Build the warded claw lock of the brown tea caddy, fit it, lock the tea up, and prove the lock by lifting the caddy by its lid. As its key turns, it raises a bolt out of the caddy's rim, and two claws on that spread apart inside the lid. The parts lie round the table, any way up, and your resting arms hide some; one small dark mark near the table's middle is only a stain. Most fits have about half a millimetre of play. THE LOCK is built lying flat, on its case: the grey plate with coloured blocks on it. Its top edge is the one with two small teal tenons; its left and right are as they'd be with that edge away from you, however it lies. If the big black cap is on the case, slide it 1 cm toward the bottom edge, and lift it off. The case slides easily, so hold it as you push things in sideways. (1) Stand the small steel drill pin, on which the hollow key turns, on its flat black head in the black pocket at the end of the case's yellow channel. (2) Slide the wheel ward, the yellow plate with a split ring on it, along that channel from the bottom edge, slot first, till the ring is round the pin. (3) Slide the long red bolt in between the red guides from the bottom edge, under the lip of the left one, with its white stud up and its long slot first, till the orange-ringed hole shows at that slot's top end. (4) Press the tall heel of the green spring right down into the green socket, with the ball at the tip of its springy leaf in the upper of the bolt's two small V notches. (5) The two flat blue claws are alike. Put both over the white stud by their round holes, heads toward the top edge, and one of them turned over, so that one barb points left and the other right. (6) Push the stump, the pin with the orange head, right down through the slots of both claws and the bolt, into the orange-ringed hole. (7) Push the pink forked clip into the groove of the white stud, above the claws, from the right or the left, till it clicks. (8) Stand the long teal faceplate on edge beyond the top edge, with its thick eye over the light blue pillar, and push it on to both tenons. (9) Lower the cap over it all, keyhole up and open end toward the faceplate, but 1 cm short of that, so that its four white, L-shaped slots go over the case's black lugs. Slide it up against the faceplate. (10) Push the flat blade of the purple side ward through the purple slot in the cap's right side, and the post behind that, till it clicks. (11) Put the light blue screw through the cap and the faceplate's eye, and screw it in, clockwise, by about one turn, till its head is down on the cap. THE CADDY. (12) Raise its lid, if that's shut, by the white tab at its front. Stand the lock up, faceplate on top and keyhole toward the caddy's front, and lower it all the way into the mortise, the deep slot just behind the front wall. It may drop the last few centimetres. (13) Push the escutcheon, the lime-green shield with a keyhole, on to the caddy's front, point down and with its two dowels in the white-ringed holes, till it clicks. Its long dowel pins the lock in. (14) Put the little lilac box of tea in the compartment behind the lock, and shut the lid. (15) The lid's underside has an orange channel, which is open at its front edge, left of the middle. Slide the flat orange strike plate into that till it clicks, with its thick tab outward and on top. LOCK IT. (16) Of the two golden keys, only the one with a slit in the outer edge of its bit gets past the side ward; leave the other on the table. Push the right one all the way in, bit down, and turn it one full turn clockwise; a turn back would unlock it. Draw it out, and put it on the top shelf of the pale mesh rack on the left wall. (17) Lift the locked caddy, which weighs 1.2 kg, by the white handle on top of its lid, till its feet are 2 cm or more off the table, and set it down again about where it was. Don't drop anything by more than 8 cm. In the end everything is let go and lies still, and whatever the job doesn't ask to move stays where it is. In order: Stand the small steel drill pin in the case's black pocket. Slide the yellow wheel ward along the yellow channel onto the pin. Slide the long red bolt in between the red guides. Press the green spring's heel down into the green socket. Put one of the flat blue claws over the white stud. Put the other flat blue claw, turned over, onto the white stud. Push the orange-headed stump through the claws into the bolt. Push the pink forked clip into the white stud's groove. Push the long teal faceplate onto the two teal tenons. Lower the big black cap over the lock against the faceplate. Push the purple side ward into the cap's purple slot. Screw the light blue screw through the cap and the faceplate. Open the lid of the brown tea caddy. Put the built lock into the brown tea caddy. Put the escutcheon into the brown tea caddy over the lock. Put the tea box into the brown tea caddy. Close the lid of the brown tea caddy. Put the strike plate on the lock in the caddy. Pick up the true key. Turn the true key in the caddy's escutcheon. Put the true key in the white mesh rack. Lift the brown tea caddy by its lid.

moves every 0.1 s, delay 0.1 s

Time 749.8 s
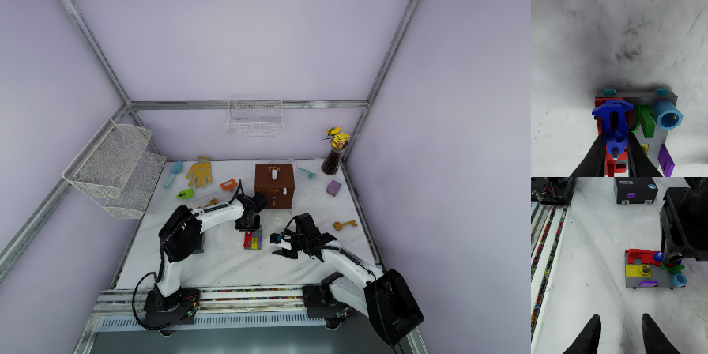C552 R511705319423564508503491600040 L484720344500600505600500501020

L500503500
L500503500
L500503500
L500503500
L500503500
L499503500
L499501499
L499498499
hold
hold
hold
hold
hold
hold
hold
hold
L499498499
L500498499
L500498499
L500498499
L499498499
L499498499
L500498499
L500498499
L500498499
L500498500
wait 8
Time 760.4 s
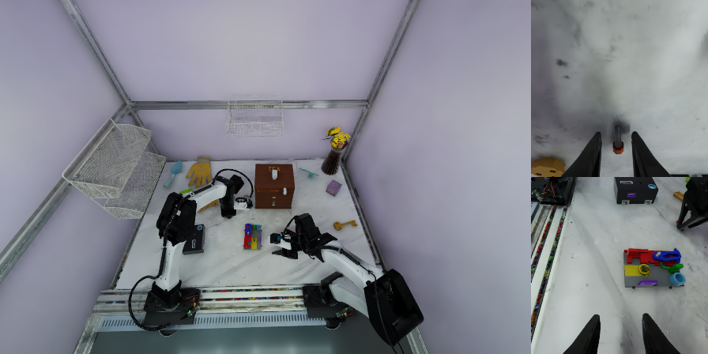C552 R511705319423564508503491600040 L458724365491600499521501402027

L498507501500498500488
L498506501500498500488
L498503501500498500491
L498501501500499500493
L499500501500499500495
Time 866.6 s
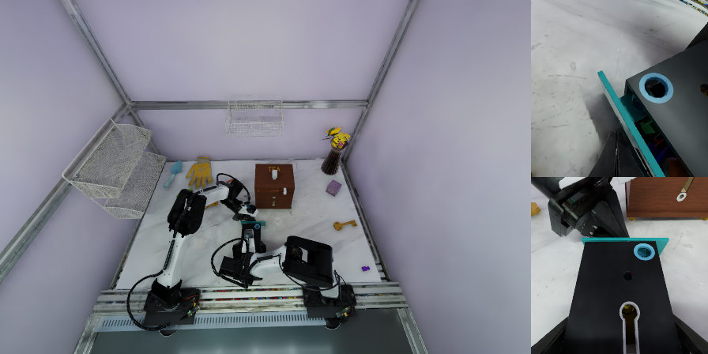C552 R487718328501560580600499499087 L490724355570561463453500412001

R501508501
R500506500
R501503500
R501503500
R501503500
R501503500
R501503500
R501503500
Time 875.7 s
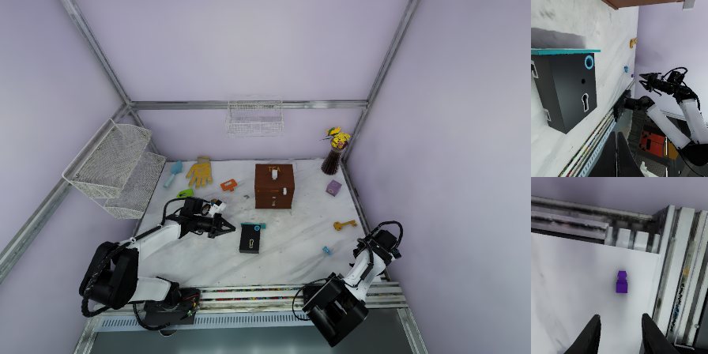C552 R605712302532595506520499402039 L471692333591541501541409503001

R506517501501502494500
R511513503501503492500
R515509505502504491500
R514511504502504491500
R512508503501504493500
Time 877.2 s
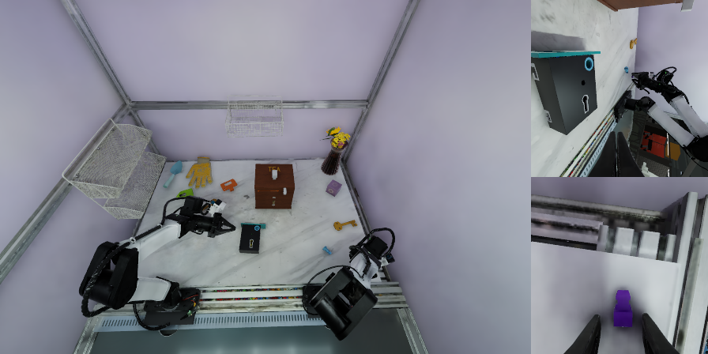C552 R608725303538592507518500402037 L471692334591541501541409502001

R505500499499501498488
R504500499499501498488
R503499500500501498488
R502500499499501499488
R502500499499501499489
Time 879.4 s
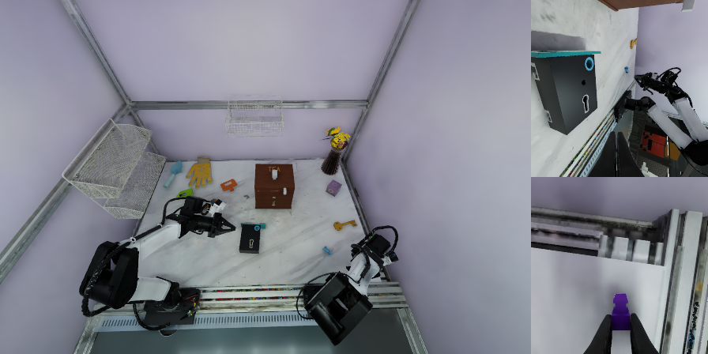C552 R610715304543590508519500402016 L471692334591541501541409502001

R472493523494460507500
R467498528494455508500
R466495533496453506500
R466491537498452504500
R463490537499452504500
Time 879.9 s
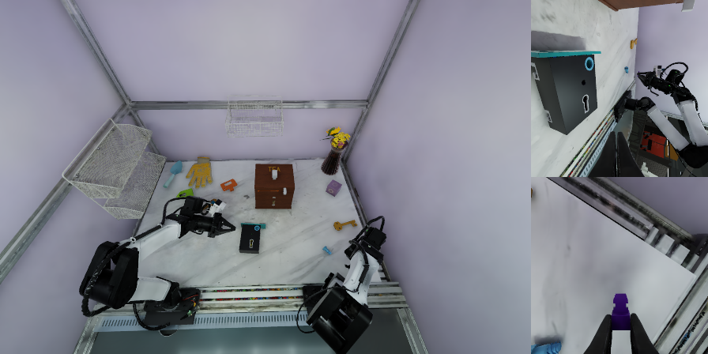C552 R600714310530594517561495421016 L471692334591541501541409502001

R460491536500453504500
R456492534500454504500
R452492533500454504500
R449492532501454504500
R447492531501455504500
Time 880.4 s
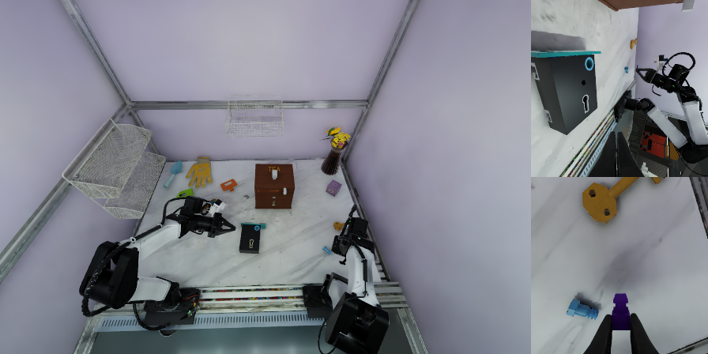C552 R584714321514595526595495468016 L471692334591541501541409502001

R444492529502456504500
R442491528503456504500
R439491527504456505500
R437490527504456505500
R434490525505456506500 L506510499
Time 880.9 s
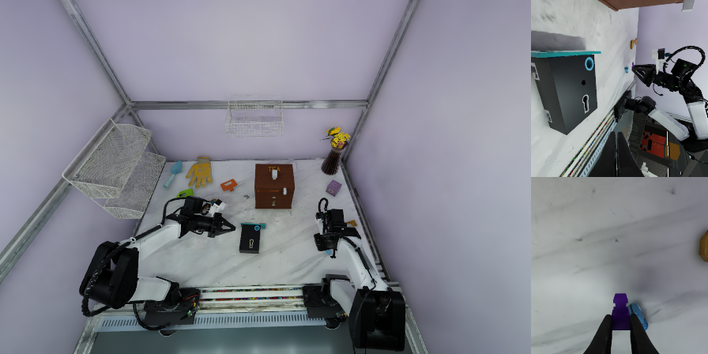C552 R563714328496597525597497526016 L471692334591541501541409502001

R432490523505456507500 L513520499
R431491519506456507500 L522536500
R429491517506455508500 L528544505
R428492513506455509500 L524536510505498498500
R427492510505455509500 L519524515508497497500
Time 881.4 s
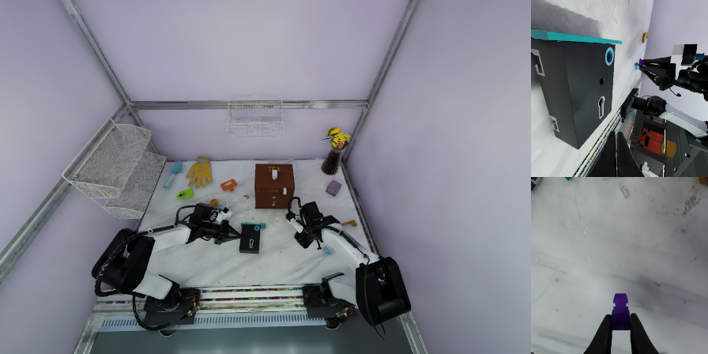C552 R539714333480596518568500574016 L477707330590543496543410508001

R426492505505455510500 L512509517510497496500
R425492502504454510500 L508504516509497496500
R433499500504459511500 L505504511507498497500
R440506499503464510500 L503505507505499498500
R458512499502476509500 L503503505504500499500
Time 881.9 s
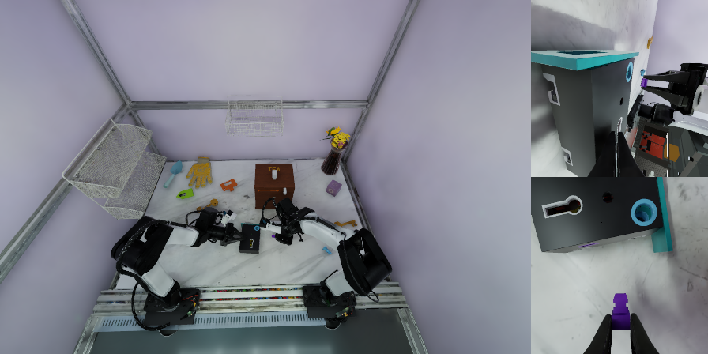C552 R515715333468595506520500598016 L480714333591542500542409506001

R470513501501485508500 L502501504504500499500
R479507503501492508500 L501503503502499501500
R483505502500495507500 L499506501501499502500
R486503499499496506500 L497511499499498504500
R488502496498496505500 L495515497497497506500
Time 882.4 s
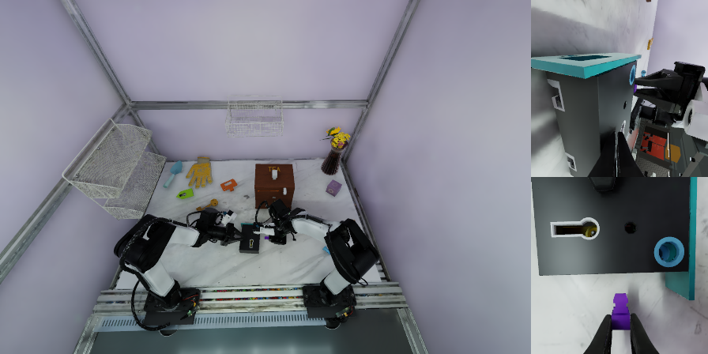C552 R508719334464593505507498600016 L481715334591541500541409505001

R490502494497496504500 L492523495494496509500
R491502494497496504500 L488531491491495512500
R491502494497496504500 L484539487488494515500
R491502494497496504500 L480547484485492518500
R492502495497497503500 L480546484485493518500
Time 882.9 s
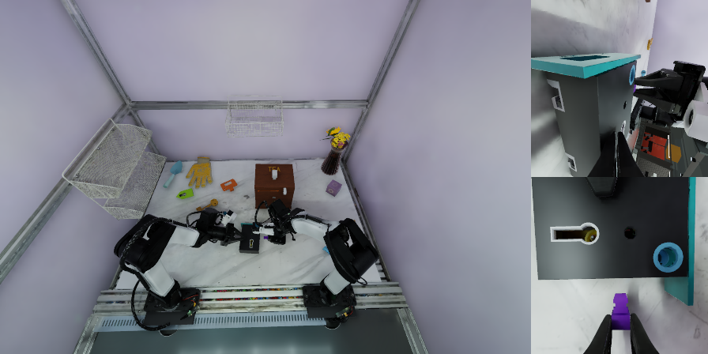C552 R507719334463593504506498600016 L481715334591541501541409504001

R495501496498498503500 L480546484485493518500
R497500498 L480546484485493518500
R498499500 L480546484485493518500
L480546484485493518500
L480546484485493518500
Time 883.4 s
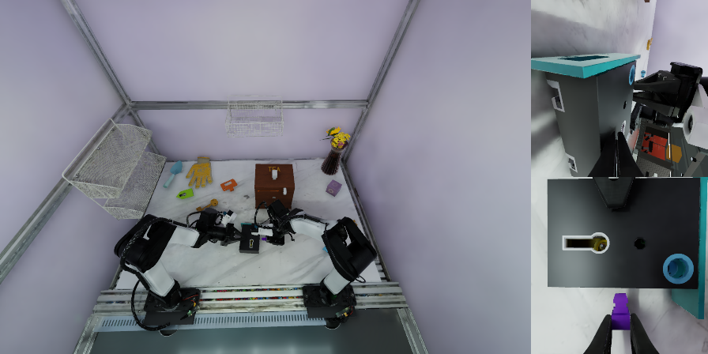C552 R505720333460592501504500600016 L481715334591541501541409503001

L480546484485493518500
L480546484485493518500
R500500496 L480546484485493518500
R499499493 L480546484484493518500
R498499491501501499500 L480545484484493518500
R498496494 L480546484484493518500
R497493497503503500500 L481546484484493518500
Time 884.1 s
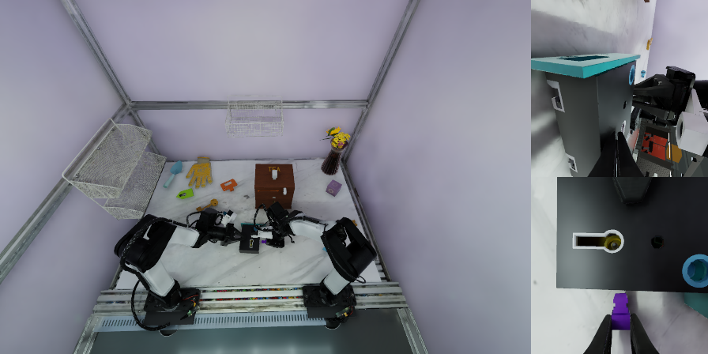C552 R505721330461592499502502600016 L481715334591541501541409503001

R497492499503504501500 L481546484484493518500
R497493499504504500500 L481546484484493518500
R498494501503504500500 L480546484484493518500
R498494504503504499500 L480545484484493518500
R499494506503504500500 L480545484485493518500
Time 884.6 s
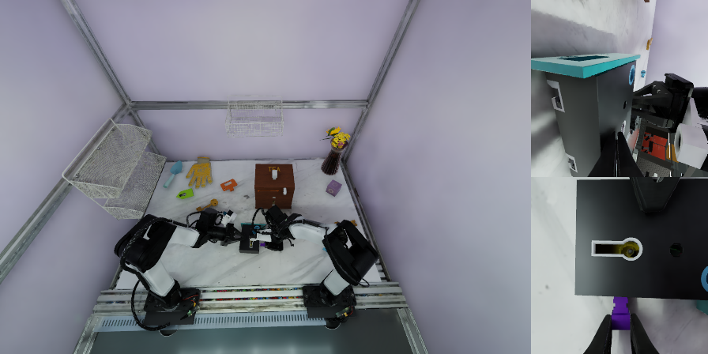C552 R504721327460592499502502600016 L481715334591541501541409503001

R500494507504503500500 L481546484484493518500
R500494507504503500500 L481546484484493518500
R500494506504503499500 L480546484484493518500
R501494506503503499500 L480546484484493518500
R500494505503502499500 L480546484484493519500
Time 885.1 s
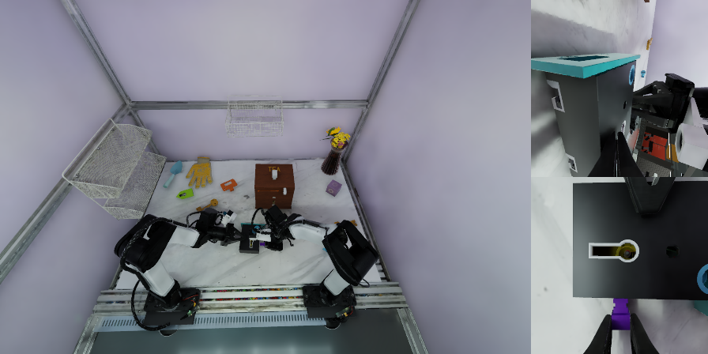C552 R503721328460592501504501600016 L481715334591541501541409503001

R500496504 L481545484484493518500
R500497503 L480546484485493518500
R499498502 L480546484484493518500
R499498501 L480546484484493519500
R499498501 L480546484484493519500
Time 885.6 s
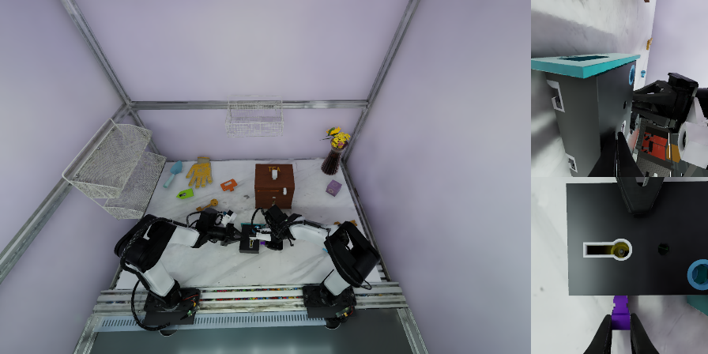C552 R504720328461592503506499600016 L481715334591541501541409503001

R499498501 L480546484484493518500
R499498501 L480545484484493518500
R499498500 L480546484484493518500
L481546484484493519500
L481546484484493518500
L480546484484493518500
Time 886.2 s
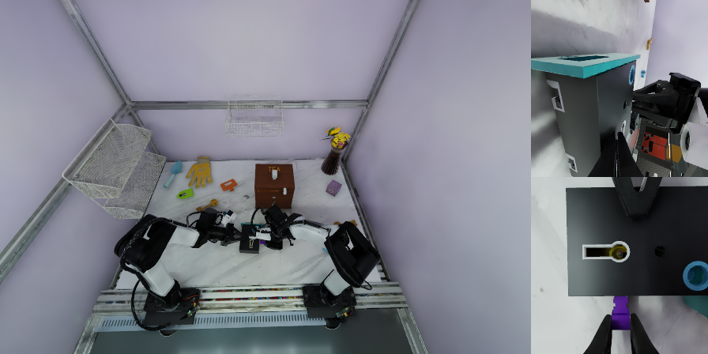C552 R504720329461592503506499600016 L481715334591541501541409503001

L480545484485493518500
R499500500 L480546484484493519500
R498500500 L480546484484493519500
R497500500 L480546484484493518500
R497500500 L480546484484493518500
R497501500 L480546484484493519500
R497501501 L481546484484493519500
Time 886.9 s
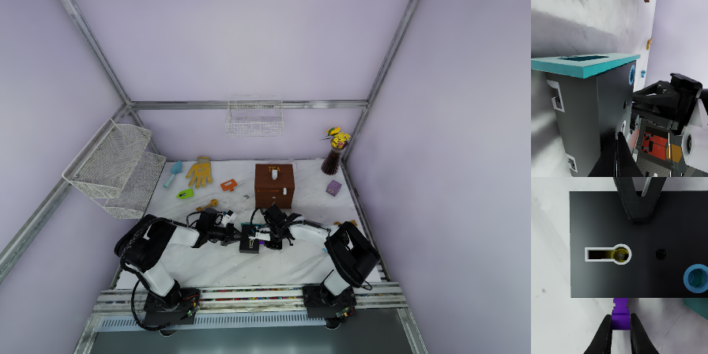C552 R503719328461592503505499600016 L481715334591541501541409503001

R496501501 L480546484484493519500
R495502501 L480545484485493518500
R494502501 L480545484484493518500
R492502502 L480546484484493518500
R492502502 L480546484484493519500
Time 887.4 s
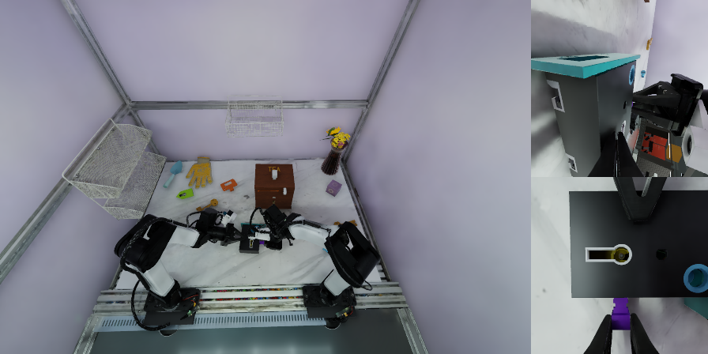C552 R503719328462593503505499600016 L481715334591541501541409503001

R492502502 L481546484484493519500
R492502502 L480546484484493518500
R492502502 L480546484484493518500
R493502502 L480546484484493519500
R495500502 L481546484484493519500
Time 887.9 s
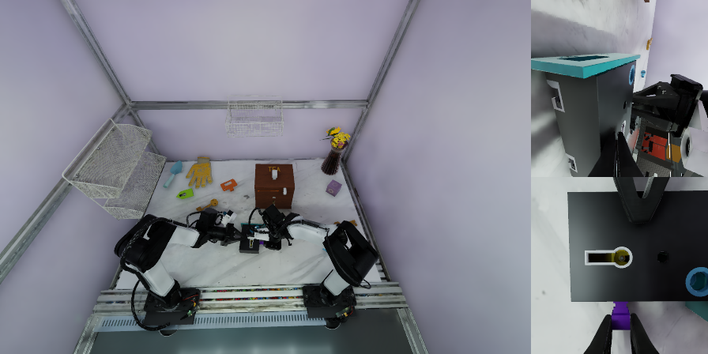C552 R502719328463593503505499600016 L481715334591541501541409503001

R498500501 L480546484484493518500
L480545484484493518500
L480546484485493519500
L481546484484493519500
L480545484484493518500
R498500500 L480546484484493518500
R497500500 L480546484484493519500
R494500500499500502500 L481546484485493519500
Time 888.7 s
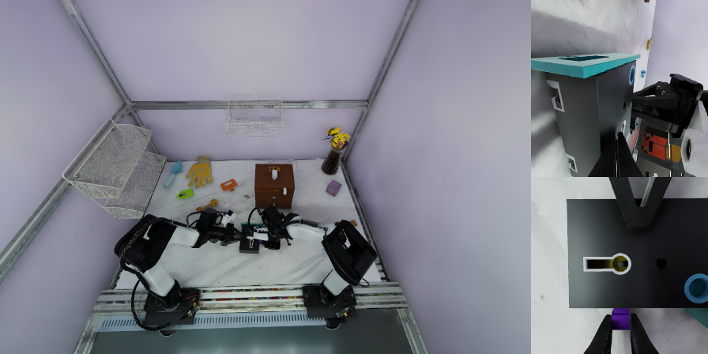C552 R501720329461592503505499600016 L481715334591541501541409503001

R492500501 L480546484484493518500
R493500501 L480546484484493518500
R493501501 L480546484484493519500
R490497502502500502500 L481546484484493519500
R487494503503499504500 L480545484485493518500
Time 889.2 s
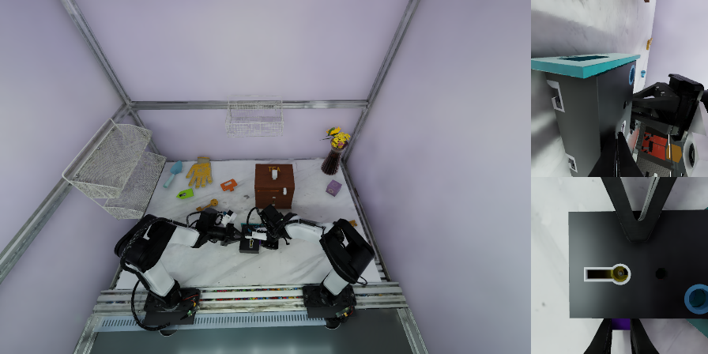C552 R499720329459591502505500600016 L481715334591541501541409503001

R489494503502499504500 L480546484484493518500
R489494503503499503500 L480546484484493519500
R489494503503499503500 L480546484484493519500
R489494503503499503500 L480546484484493519500
R489494503503498503500 L480545484485493518500
R489494503503498503500 L480546484484493519500
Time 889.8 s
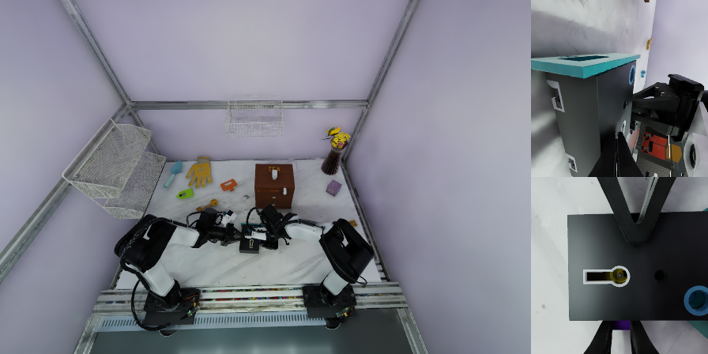C552 R498720329459591502506501600016 L481715334591541501541409503001

R490494503503498503500 L480546484484493519500
R490494503503498503500 L480545484484493518500
R495497502501499502500 L480546484484493518500
R501500501500500500500 L480546484484493519500
L481545484484493519500
L480546484484493519500
R501500501500500500514 L480546484484493518500
R501500501500500500510 L480545484485493518500
R502501501500500499506 L480546484484493519500
R502501501 L480546484484493519500
R502501501 L480546484484493519500
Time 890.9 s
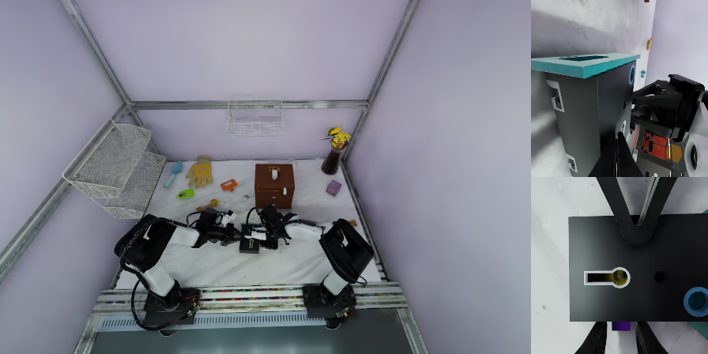C552 R498720329459591502506501600026 L481715334591541501541409503001

R502501501 L480545484484493519500
R502501501 L480545484484493519500
L480545484484493519500
L480546484484493518500
L480546484484493519500
L480545484484493519500
L480546484484493519500
L480546484484493519500
L480546484484493519500
R502499500 L481539486486493517500
R502498500 L481533487488493515500
R505489500 L483528489490494513500
R509481499 L486524490491495511500
R514464497 L488523491492496510500
R520449494500502500500 L489520492492496509500
